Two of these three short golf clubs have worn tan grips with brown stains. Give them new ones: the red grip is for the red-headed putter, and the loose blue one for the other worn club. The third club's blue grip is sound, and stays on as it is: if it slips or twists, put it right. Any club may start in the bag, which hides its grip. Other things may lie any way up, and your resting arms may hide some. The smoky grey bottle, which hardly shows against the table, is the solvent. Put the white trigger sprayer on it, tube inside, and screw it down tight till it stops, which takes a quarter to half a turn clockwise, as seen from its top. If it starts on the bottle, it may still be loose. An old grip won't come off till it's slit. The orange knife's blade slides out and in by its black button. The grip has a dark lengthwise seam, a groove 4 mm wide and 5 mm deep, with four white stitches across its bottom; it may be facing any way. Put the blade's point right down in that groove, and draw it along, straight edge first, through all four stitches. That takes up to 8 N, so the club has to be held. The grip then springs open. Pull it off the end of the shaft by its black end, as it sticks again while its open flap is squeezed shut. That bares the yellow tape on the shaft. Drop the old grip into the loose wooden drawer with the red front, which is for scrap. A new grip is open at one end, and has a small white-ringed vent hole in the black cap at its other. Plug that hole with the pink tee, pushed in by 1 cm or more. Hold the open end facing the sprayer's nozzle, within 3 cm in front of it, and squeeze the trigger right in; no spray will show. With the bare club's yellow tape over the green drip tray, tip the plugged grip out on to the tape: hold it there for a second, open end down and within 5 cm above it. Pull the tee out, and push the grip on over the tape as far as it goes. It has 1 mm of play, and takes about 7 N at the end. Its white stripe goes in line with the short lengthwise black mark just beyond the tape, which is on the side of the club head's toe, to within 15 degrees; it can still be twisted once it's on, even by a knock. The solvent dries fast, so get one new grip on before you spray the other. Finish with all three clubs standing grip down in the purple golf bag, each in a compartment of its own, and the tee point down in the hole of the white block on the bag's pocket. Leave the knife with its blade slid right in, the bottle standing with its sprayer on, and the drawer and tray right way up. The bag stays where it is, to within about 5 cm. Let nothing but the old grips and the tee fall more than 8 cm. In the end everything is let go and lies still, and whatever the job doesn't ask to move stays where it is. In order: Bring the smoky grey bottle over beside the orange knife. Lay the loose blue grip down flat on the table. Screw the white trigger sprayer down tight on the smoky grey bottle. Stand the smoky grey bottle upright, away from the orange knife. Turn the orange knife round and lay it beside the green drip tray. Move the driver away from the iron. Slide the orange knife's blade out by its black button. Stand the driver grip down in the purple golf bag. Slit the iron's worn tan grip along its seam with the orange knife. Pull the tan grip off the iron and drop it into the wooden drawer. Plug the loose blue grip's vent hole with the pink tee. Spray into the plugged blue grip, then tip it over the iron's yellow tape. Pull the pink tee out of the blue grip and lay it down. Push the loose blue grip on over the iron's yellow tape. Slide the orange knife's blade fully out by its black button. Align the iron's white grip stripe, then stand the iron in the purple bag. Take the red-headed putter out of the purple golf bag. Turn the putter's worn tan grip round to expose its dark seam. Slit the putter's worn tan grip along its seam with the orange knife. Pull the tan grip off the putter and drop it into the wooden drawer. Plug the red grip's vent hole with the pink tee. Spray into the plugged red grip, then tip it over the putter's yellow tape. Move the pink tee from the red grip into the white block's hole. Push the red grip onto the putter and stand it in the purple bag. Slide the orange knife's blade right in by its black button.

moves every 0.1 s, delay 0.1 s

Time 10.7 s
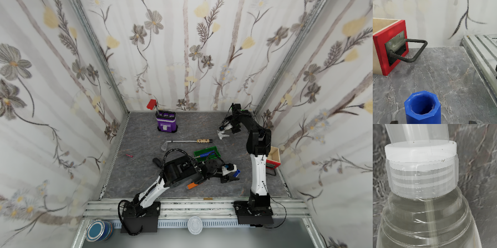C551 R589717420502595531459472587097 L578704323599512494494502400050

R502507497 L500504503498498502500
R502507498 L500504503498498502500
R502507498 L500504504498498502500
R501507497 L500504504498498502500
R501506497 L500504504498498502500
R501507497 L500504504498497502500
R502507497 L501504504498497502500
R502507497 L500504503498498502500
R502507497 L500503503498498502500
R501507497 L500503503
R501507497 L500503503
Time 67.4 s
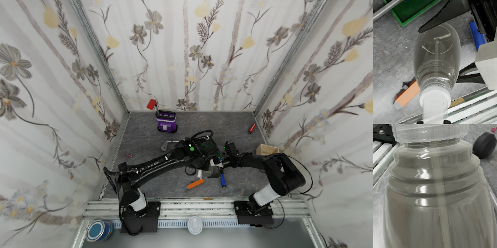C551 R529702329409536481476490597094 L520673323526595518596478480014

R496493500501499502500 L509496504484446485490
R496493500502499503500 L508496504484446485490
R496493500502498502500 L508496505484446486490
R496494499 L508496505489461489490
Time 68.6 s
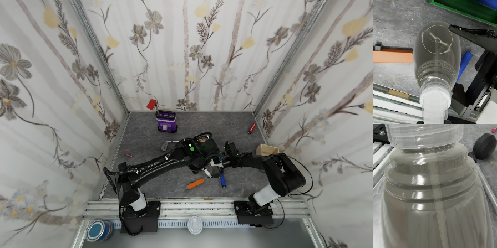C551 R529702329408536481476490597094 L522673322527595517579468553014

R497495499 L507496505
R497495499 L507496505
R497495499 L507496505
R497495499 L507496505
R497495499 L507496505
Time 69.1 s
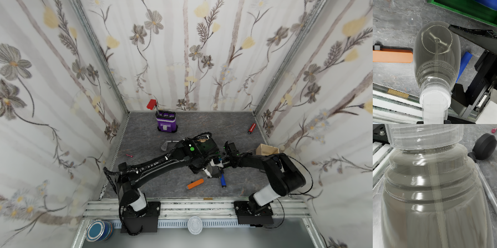C551 R529702329408535481476490597094 L522673322527595517578468553014

R497496499 L506496505
R498497499 L506497504
L504498503
L503499502
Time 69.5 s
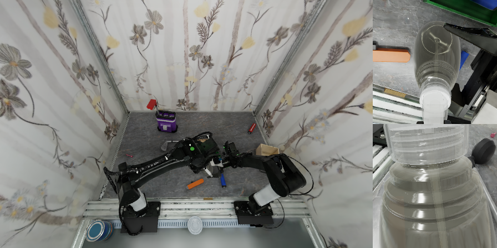C551 R529701329408534481476488596094 L523672322528594518578466553014

L503499502
L503499502
L503499502
L503499502
L503499502
L502499502
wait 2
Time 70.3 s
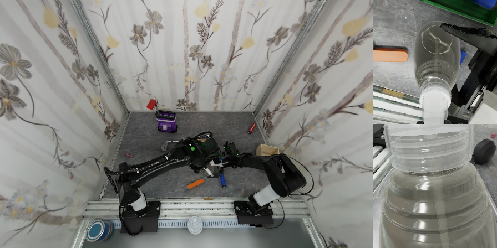C551 R529700328408534481476489596094 L523672323529594518578466553014

R500500500500500499460
R500500500500500499460
R500500500500500499460
R500500500499500499460 L499500502
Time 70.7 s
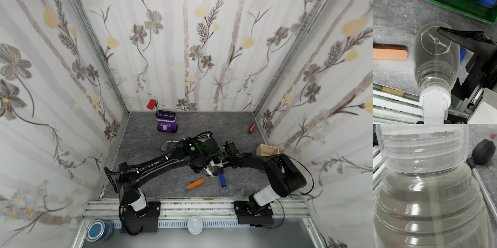C551 R529700329408534481476488596074 L524672322530594517578466553014

R500501500499500499460 L499500502
R500501500500500500460 L499500502
L499500502
L499500502
L499500502
L499501502
L500500502
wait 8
L499500502501500501517
L499500502501500501517
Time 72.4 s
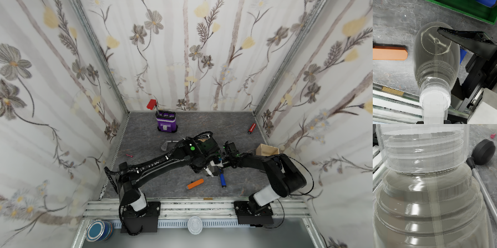C551 R529700329408534481476488596074 L524672323529594517578466553015

L499500501501500500514
L499501496
L499502494
L498503493497502501500
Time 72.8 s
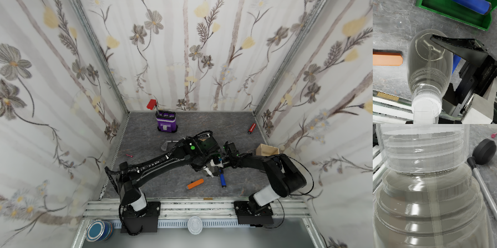C551 R529701328408534481476488596074 L524672325529593521577464553029

L492489490497502501500
L485476487497503502500
L481467485497503502500
L482477486497503502500
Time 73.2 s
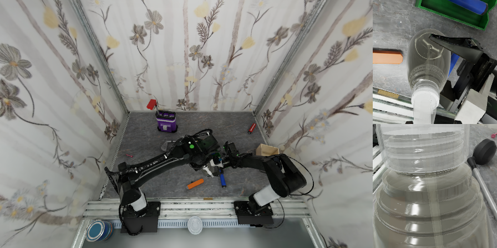C551 R529701328408534481476489596074 L523665325531593522576462553029

L483492485496503504500
L485501486495503505500
L488501487496503503500
L476503490494506505505
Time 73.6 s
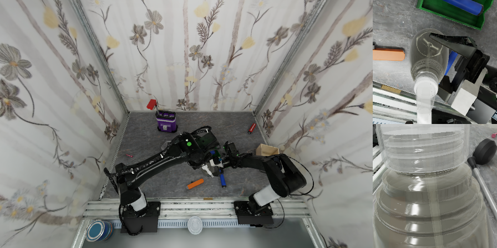C551 R529701328408534481476489596074 L521663324529593521577464553029

L463506493492510507505
L457508492490511508500
R502493504503501501490 L460518491487513509500
R503488508505501503490 L468527492485514509500
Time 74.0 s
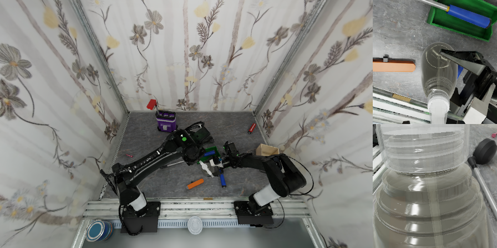C551 R529701328408534481476489596074 L512665329524595518580470552033

R505482510508502505490 L472536495484513510500
R504482509508502505490 L480530492486512508500
R504478509510502506490 L482534491484512507500
R504477508511501507490 L481535492482511506500
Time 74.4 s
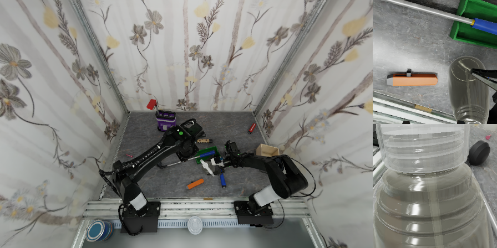C551 R530698330407533484478485596074 L505672333518598509585480549033

R506475510512502507490 L476540495480510506500
R505479507510501506490 L483532491483509504500
R506477508511501507490 L491534483482510502500
R507474509513502508490 L497537479482510500500
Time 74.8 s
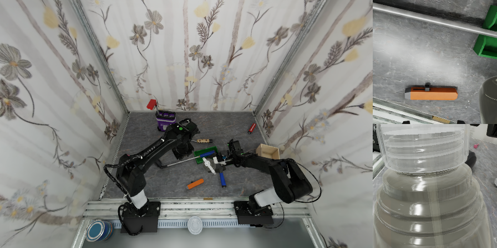C551 R531694332405530488481477595074 L498682337511599497588491547033

R507476508512502507490 L500533479483508500500
R506475509512502507490 L507534475485506499500
R506477509511501506490 L517531469488505498500
R506479510510502505490 L519529466489504498500
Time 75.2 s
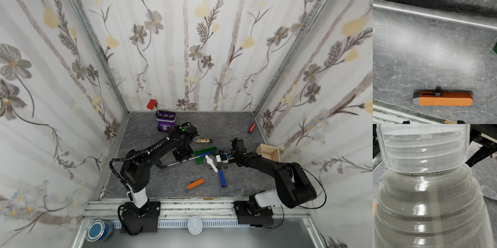C551 R533688335404526493485468594074 L498693335509599487590497543034

R505476515510502505490 L524529461489503498500
R504472520511503506490 L525529459489501499500
R503474519510503506490 L520522463490500499500
R503475525507503505490 L516518467491499499500
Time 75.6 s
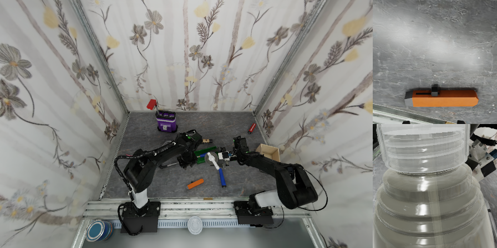C551 R535684340403523498489462592074 L506701327509598483592498539034

R502475531505504505490 L512515471492498499500
R500477542502505505490 L506511474492498500500
R499483545498506504490 L503508476491499501500
R498488537497505503490 L499506479491500501500
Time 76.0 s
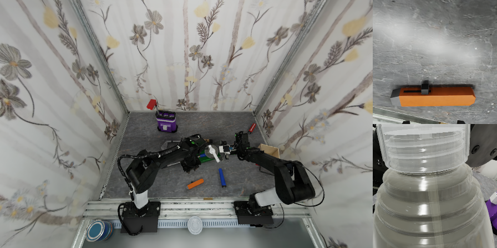C551 R535679350402520502494461592074 L509703325511598484591496540034

R498488539497505503490 L497505479491500502500
R499488542497506503490 L497504479492500501500
R499490540497506503490 L497504479492500501500
R500492541497506503490 L496504479491501502500
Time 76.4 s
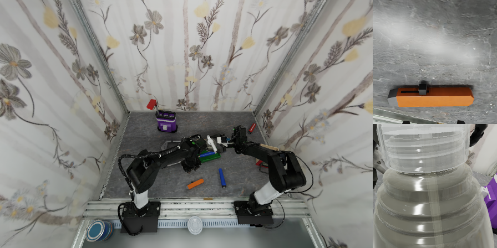C551 R533678362402518505499466594074 L510704326512598484591496541034

R500492544496506503490 L496503479491501502500
R500493541497506503490 L496503478491501502500
R501494543497507504490 L496503478491501502500
R502496544496507504490 L496503478491501502500
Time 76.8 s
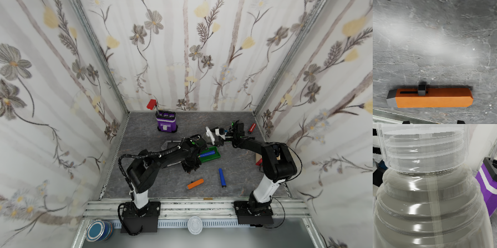C551 R533678373401515508503472596074 L510704326512598484591496541034

R502495542497507503490 L496503478491501502500
R503496544497507504490 L496503478491501502500
R503497545497507504490 L495503480492501502500
R503499542497507504490 L494502485494500502500
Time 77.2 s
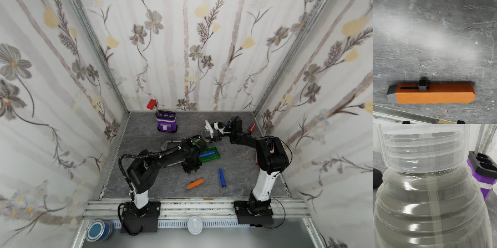C551 R532680385401512511508478597074 L510704322511597479592498540034

R504502543496507504490 L495501492496500502500
R505502544496508505490 L497500496
R505501541497508504490 L497500497
R506505542496508505490 L498500497
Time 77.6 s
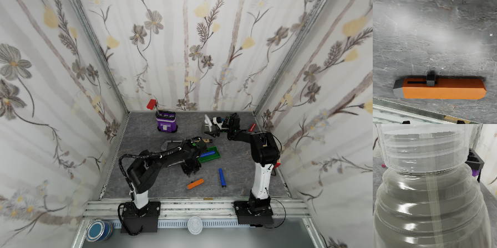C551 R532683397401510513512486598074 L509705321510597477592500540034

R507506544496508505490 L498499498
R507505541497508505490 L498499498
R508508539496508505490 L498499498
R508508536496508506490 L499499498
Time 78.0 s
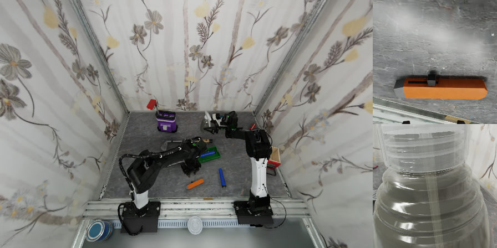C551 R533688407402507516516494599074 L509705321510597477592500540034

R508507536498508506490 L499499498
R508504529498508505490 L499499498
R508503523499507504490
R507500520501507503490
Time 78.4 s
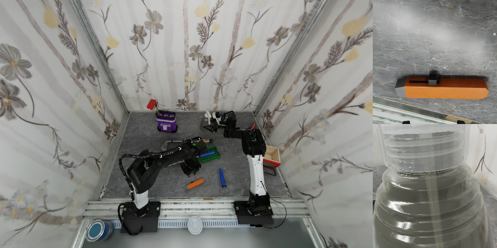C551 R534693414402504518518502598074 L509705320510597476592500540034

R507501519502507503490
R507503517502507502490
R507502515502506502490
R506501514503506502490
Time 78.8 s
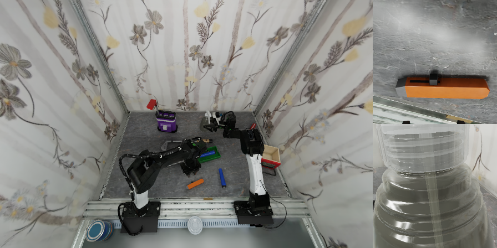C551 R534696416402502519519504598074 L509705320510597476592501540034

R506501513504506502490
R506502511504506501490
R506503511503506501490
R506500511503506501490
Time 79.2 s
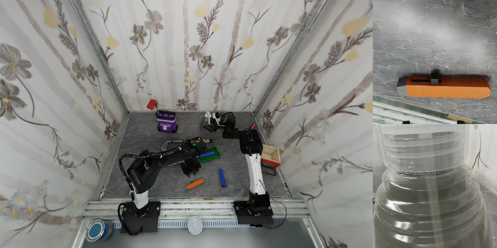C551 R534698416402502519519504598074 L509705320509597476592501540034

R506498511504506501490
R506497511504506501490
R506495511504506501490
R506495511504506501490
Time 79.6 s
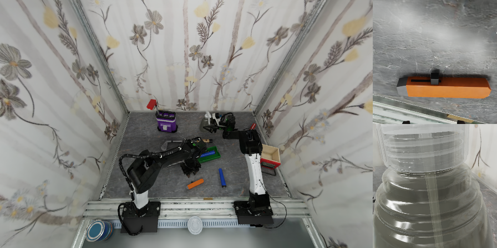C551 R534699416402502519519504598074 L509705320509597476592501540034

R506496511504506501490
R506496511504506501490
R506496511503506501490
R506496511503506501490
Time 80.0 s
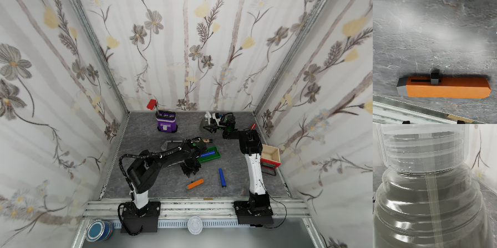C551 R534699416402502519519504598074 L509705320509597476592501540034

R506496511503506501490
R506496511504506501490
R506496511504506501490
R506496511504506501490
R506496511503506500490
R506496511503506500490
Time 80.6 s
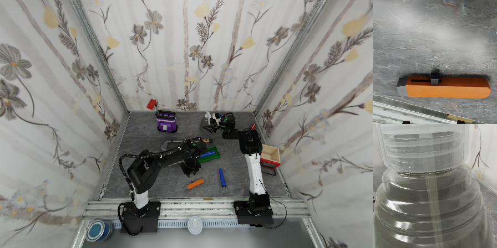C551 R534699416402501519519504598074 L509705320509597476592501540034

R506496511503506500490
R506495511504506501490
R506495511504506501490
R506495511504506501490
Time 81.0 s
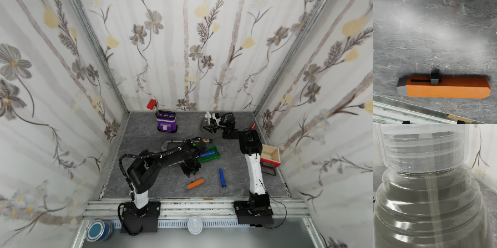C551 R534699416402502519519504598074 L509705320509597476592501540034

R506495511504506501490
R506495511504506500490
R506496511504506500490
R506496511504506500490
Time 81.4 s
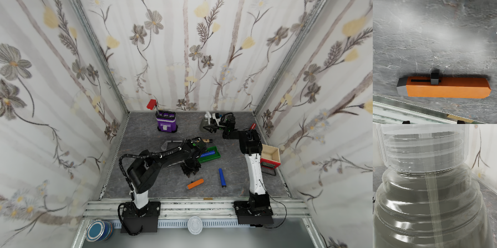C551 R534699416402502519519504598074 L509705320509597476592501540034

R506495511504506501490
R506495511504506501490
R506501511504506501490
R506507511504506500490
R506512511503506500490
R506512511503506500490
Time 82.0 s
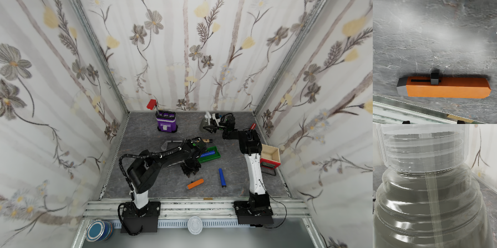C551 R534701416402502519519505598074 L509705320509597476592501540034

R506508511504506501490
R506504511505506501490
R506502511506506501490
R506502511505506501490
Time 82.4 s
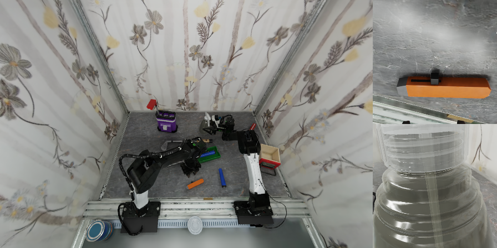C551 R534704417402502519519504598074 L509705320509597476592501540034

R506505510504506501490
R506508510503506500490
R506509509502506500490
R506509509501506500490
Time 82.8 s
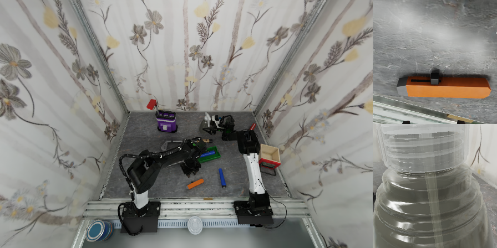C551 R534704417402501519519502598074 L509705320509597476592501540034

R506509509501506500490
R506509509501506500490
R506509509501506500490
R506509509501506500490
R506509509500506500490
R506509509500506500490
R506509508500506500490
R506509508499506500490
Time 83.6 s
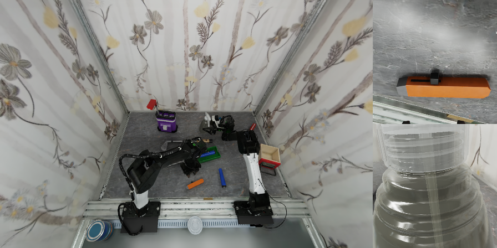C551 R534704417402500519519500598074 L509705320509597476592501540034

R506509508499506500490
R506509508499506500490
R506509508499506500490
R506509508499506500490
R506509508499506500490
R506509508499506500490
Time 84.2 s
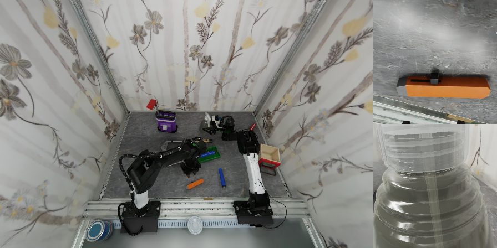C551 R534704417402500519519500598074 L509705320509597476592501540034

R506509507498505500490
R505509506498504500490
R504509504497503500490
R503510503497502500490
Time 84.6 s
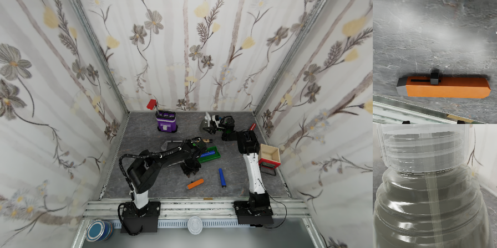C551 R535704419402499522522498598074 L509705320509597476592501540034

R503509502497502499490
R503509501497502499490
R503510501497501499490
R503510501497501499490
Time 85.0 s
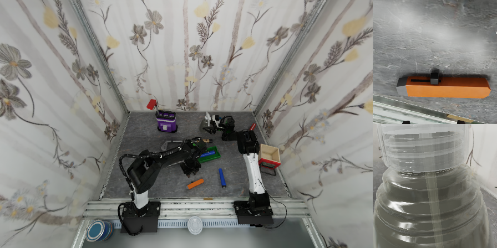C551 R535704419403499523523498597074 L509705320509597476592501540034

R503510501497501499524
R503510501497501499524
R503509501497501499522
R500501499
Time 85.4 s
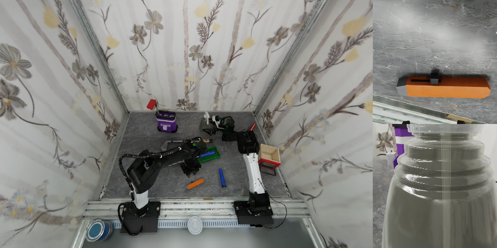C551 R536709420403501525525502597096 L509705320509597476592501540034

R497491497
R496489497503498500500
R496489496503498500500
R495489496502498501500
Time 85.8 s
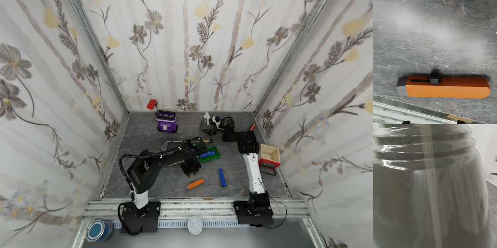C551 R537709420403502526526503597096 L509705320509597476592501540034

R510487492502498501500
R524484489503497501500
R528482488503497500500
R525474490505496501500
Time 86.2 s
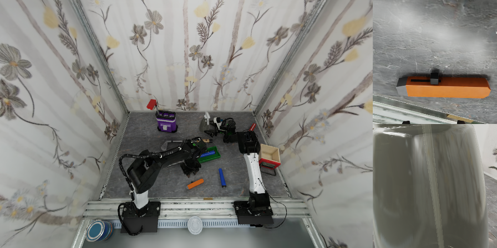C551 R543713419404503529529507596096 L509705320509597476592501540034

R517468489507495501500
R510464489507494501500
R507463488507494500500
R505463489507494500500
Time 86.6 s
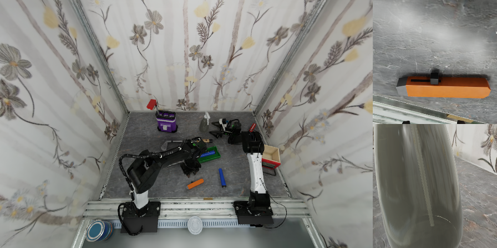C551 R550714418404503529529507595096 L509705320509597476592501540034

R505463491507494500500
R505464493508494500500 L502515497
R502466493508494500500 L503526493501499499500
R499467493507494500500 L503531492
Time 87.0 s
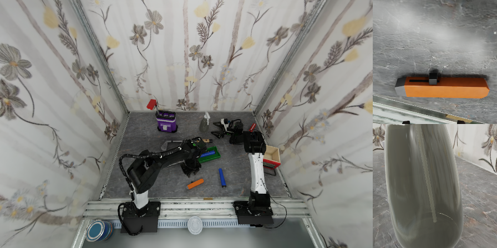C551 R553713417404503529529507595096 L510706320510597477592500540034

R497467493507495500500 L502532492
R496467494507495500500 L504528497
R497466494508495500500 L503528497
R497466495508495500500 L501528496
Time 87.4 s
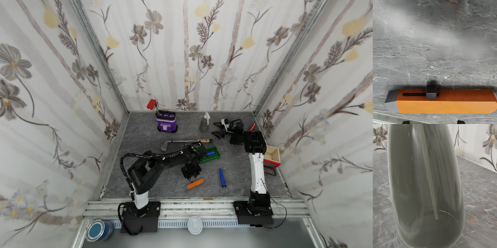C551 R553713416404503528529508596096 L510713318512597478591498541034

R497466495508495500500 L500524496
R496466496508495500500 L499521496
R496466495508495500500 L498520496
R496466495508495500500 L496520495498500503500
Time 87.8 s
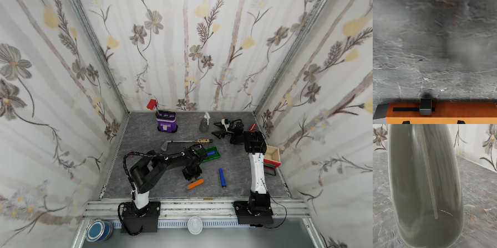C551 R554713416404503528528508596096 L512717317513597478591497541034

R496465496508495500500 L496521494498500503500
R496466496508495500500 L495521494498500503500
R496466496508495500500 L495518494498500503500
R496465496508495500500 L495515495498500503500
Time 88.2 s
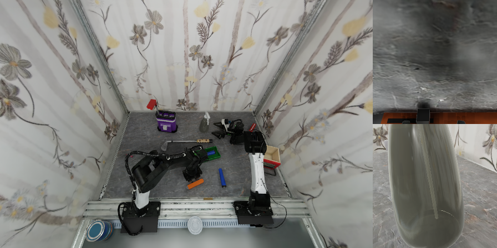C551 R554713416404503528528508596096 L512720317512597478591498541034

R496465496508495500500 L495513496499500503500
R496466496508495500500 L494512496499500503500
R496466496508495500500 L494512495498500503500
R496465496508495500500 L493512495498500503500
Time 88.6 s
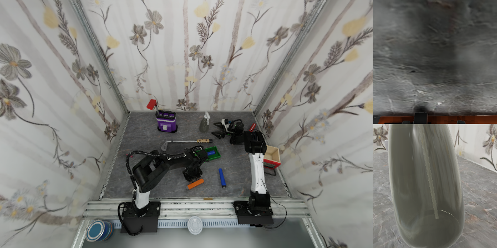C551 R554713416404503528528508596096 L513720317513597478591497541034

R496466496508495500500 L493511495498500503500
R496466496508495500500 L492511495498500503500
R496466496508495500500 L492511495498500503500
R496466496508495500500 L492511495498500503500
R496466496508495500500 L493511495498500503500
R496468497508496500500 L493511495498500503500
R497476497506497500500 L493511496498500503500
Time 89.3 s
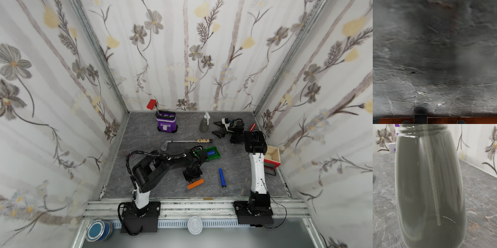C551 R553707416403501526526503597096 L513720317513597478591497541034

R497489498503498500500 L493511495498500503500
R498499498 L493510495498500503500
R498501498 L493511495498500503500
R498501499 L493511495498500503500
